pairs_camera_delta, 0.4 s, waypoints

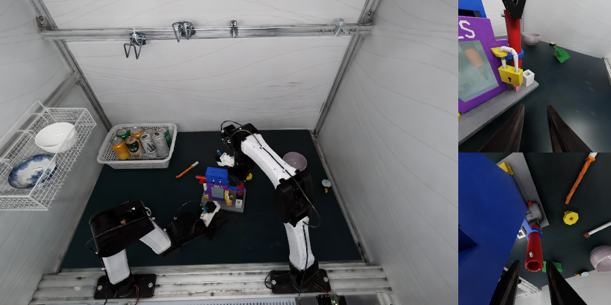R 49 106 855, 2 66 75, 55 -64 54, 38. L -25 258 858, 80 -21 56, 57 55 -61, 33. Camera 879, -1 -65 -76

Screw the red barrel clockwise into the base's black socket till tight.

R: position x=-2 y=+0 z=+1 rotation rx=+1.0 ry=-0.6 rz=+0.5 grip=-5 | L: position x=+0 y=+0 z=+0 rotation rx=+0.0 ry=+0.0 rz=+0.1 grip=-1
